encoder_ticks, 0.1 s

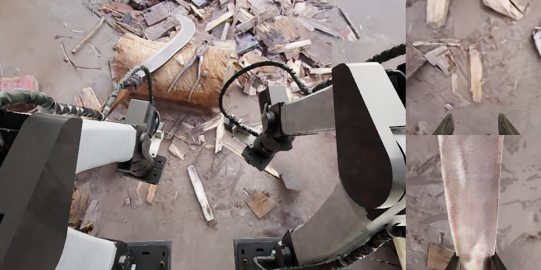R joints 2 109 38 -19 -6 -46, 243 -143 82, 0 11 -99, 75 -66 -7, 28. L joints -10 99 31 -23 0 7, 201 135 100, -1 1 -100, -29 -96 0, 44. Camera 63 11 725, 36 -3 -93, -3 -100 2
2069,3294,2484,1832,1977,1521,28,1931,3169,2396,1790,2047,2123,44

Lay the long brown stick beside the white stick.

2277,3186,2352,1938,2040,1977,0,1931,3169,2396,1790,2047,2123,43
